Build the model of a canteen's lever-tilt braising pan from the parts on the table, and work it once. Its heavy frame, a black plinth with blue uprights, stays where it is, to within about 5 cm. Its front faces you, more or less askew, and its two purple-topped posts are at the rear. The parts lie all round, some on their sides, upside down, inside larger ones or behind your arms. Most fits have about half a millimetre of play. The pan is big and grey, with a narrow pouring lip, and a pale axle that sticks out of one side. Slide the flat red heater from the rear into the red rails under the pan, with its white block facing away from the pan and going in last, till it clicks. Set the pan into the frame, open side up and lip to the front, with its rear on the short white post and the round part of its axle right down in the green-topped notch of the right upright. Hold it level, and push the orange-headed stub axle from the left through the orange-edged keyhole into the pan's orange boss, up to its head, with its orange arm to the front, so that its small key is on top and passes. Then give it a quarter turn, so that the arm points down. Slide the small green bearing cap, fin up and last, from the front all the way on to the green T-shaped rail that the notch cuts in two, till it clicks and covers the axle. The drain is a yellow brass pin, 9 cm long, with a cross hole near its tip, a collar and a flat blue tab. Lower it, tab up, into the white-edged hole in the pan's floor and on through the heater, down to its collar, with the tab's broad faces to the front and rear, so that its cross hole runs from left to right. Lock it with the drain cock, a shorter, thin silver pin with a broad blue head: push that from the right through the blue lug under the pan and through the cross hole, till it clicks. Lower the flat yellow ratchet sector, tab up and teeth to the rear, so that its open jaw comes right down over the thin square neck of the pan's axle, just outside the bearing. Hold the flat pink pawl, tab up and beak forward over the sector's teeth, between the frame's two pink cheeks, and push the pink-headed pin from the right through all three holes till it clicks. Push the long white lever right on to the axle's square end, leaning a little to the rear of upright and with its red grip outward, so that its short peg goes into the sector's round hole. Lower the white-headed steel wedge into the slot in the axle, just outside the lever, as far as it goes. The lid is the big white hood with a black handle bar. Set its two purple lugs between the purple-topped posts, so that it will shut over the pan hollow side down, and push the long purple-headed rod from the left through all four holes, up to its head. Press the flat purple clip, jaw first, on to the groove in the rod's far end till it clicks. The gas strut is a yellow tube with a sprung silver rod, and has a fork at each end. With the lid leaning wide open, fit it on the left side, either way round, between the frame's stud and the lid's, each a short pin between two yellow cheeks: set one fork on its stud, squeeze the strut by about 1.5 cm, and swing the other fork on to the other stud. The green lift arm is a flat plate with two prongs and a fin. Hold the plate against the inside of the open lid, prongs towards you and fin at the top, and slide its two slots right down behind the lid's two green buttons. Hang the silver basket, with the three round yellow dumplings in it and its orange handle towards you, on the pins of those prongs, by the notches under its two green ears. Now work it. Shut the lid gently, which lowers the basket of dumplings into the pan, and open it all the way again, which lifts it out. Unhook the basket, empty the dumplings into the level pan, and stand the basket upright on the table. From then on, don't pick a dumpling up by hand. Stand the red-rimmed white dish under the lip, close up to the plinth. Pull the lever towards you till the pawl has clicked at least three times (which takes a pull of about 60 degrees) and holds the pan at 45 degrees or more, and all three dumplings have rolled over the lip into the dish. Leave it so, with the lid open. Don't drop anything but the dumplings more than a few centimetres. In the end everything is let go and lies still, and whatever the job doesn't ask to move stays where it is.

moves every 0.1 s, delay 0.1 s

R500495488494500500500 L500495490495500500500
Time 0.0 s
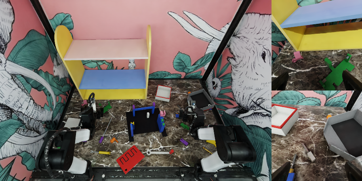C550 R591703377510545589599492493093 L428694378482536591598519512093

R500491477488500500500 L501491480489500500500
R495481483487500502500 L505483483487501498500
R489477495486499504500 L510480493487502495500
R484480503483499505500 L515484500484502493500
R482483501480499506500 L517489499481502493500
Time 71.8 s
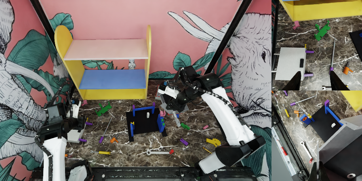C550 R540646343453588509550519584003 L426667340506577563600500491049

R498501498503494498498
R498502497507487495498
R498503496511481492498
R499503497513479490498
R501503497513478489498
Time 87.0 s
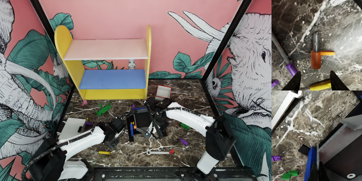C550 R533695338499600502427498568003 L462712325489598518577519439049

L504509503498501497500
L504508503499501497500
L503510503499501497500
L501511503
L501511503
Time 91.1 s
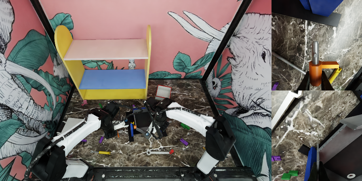C550 R533695338499600502427498568003 L468698332514599507533502406018

L518489509502514492490
L519490507502510494490
L520490506502508494490
L520490506501506495490
L520490506502506495490
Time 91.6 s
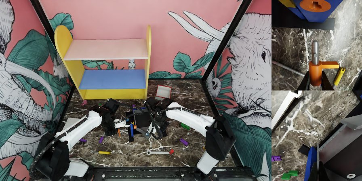C550 R533695338499600502427498568003 L471698334519598504521500402018

L520490507502505495490
L519491506502505495490
L517491506502504495490
L515491506502503495490
L513490506502502495490
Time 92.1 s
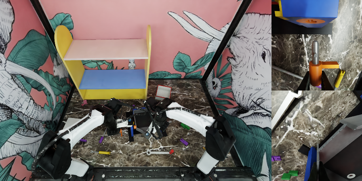C550 R533695338499600502427498568003 L474698334520598502517499401018

L512490506502502496490
L512490506502502496490
L512491506502502496490
L509493504501502496490
L506496502
L503499500
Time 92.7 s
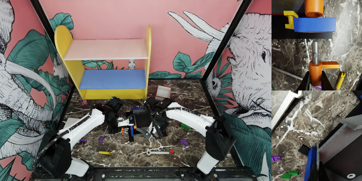C550 R533695338499600502427498568003 L476696336523597504516500401018

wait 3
R500501499499500498498
R499501498499500497498
R499501499499500497498
R499501499499500497498
R499501499
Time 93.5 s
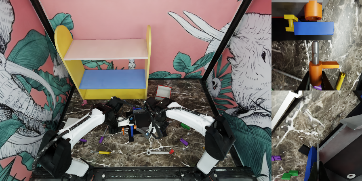C550 R533695338500600502427499568003 L477695336524597503515500401018

R499501499
R499501499
R499501499
R499501499
R499501499
R498501498
R499501498
R499501499
R498501499
R499501499
R499501499 L502499501
R499501498 L504497503500499499490
R499501499 L505497504
R499501499 L504497504
R499501499 L503499502
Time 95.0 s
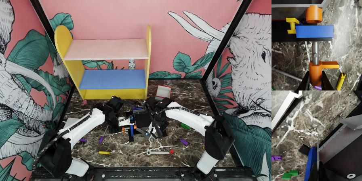C550 R533695338500600501427499568003 L478695336524597504514500401019

R499501498 L502499501
R499501498 L502499501
R499501499 L502499501
R499501499 L502499501
R498501499
R498501498
R499501499
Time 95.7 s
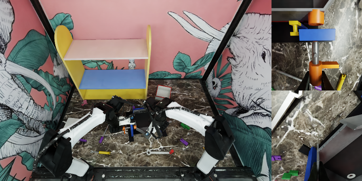C550 R533695338500600501427499568003 L478695337525597504515500401019

R499501499
R499501499
R498501498
R498501498
R499501499 L500501500
R499501499 L501501500
R499501498 L504501500
R499501498 L507500501
R499501499 L507500501
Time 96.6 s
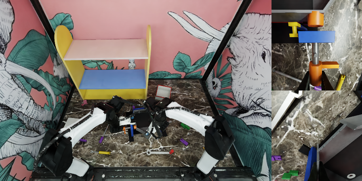C550 R533695338500600501427499568003 L479695337525597503515499401018

R499501499 L504500502
R499501499 L502499502
R498501499 L502499502
R499501499 L501499502
R499501499
R499501499
R499501498
R499501499
R499501498
R499501499
R499501499
R499501498
R499501499
R498501499 L506498503501500498490
R499501498 L511497505502499497490
R499501499 L511498505502499497490
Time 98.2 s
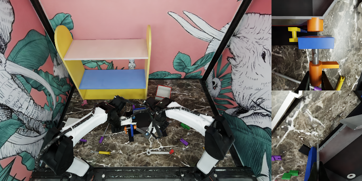C550 R533695338500600501427499568003 L481695337525597503516499401018

R498501499 L514497506502499496490
R499501499 L514496506501499496490
R499501499 L515496506501500496490
R499501499 L515496506502500496490
R499501499 L514496505502500496490
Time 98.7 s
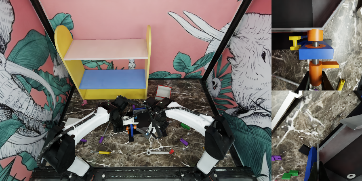C550 R533695338500600501427499568003 L484695338525597503515500401019

R499501499 L515495505502500496490
R498501499 L516495506502500496490
R498501499 L515495506502500496490
R499501498 L514495506502500495490
R499501498 L514495506502500494490
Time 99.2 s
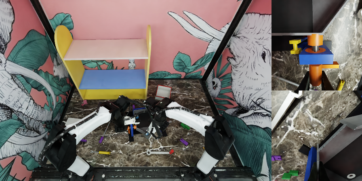C550 R533695338500600501427499568003 L485695338524597503515500401019

R499501499 L514495506502500494490
R499501499 L514495506502500494490
R499501499 L514495506502500494490
R499501498 L514495506502501494490
R499501498 L513495506502501494490
R499501498 L513495506503501494490
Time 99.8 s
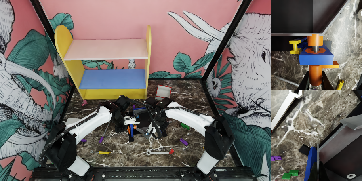C550 R533695338500600501427499568003 L485695338523597503516499401019

R499501498 L513496506503501494490
R499502498 L506495504502500496490
R499501499 L505495504502500496490
R499501499 L505495504502500496490
R499501499 L505495504502500496490
R499501499 L505495504502500496490
R499501499 L505495504502500496490
R499501499 L505495504502500496490
R499501499 L505495504502500496490
R499501499 L505495504502500496490
R499501499 L505495504502500496490
R499501499 L505495504502500496490
R500501500500500499498 L505495504502500496490
R501501501500501500498 L505495504502500496490
R501501501500501500514 L505495504502500496490
R501501501500501500510 L505495504502500496490
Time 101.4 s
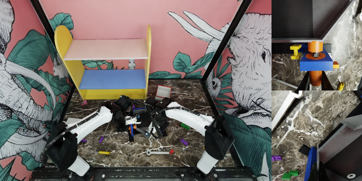C550 R533695338500600501427499568004 L487695338525597503515499401019

R501500501500501500507 L505495504502500496490
R498495499 L505495504502500496490
R497493497 L505495504502500496490
R497493497 L505495504502500496490
R498493498 L505495504502500496490
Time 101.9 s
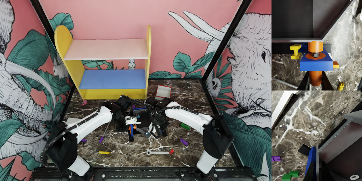C550 R534697339501600501428500570013 L487695338525597503515499401019

R498494498 L505495504502500496490
R498494498 L505495504502500496490
R498494499 L505495504502500496490
R498494499 L505495504502500496490
R499495500 L505495504502500496490
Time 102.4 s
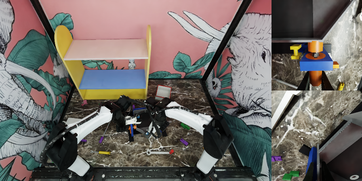C550 R534697339501600501428501570013 L487695338525597503515499401019

R499497500 L505495504502500496490
L505495504502500496490
L505495504502500496490
L505495504502500496490
L505495504502500496490
L505495504502500496490
L505495504502500496490
L505495504502500496490
L508495504503501495490
L511494505503501494490
L513494505504501494490
L512494505504501494490
L512494505504501494490
L512494506504501494490
L512494506504501494490
L512494506504501494490
L512494505504501494490
L512494505504501494490
L512494505504501494490
L512494505504501494490
L512494506504501494490
L512494506504501494490
L512494506504501494490
L512494505504501494490
L508494510512500497490
L505495514520498500490
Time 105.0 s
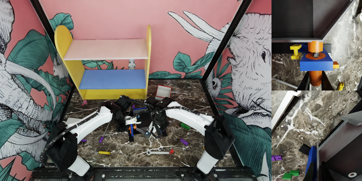C550 R533696338500600501428499570013 L487695338525597504516499401019

L504494515528497501490
L504493516532497500490
L504492516534497500490
L504491516535497500490
L504490516535497500490
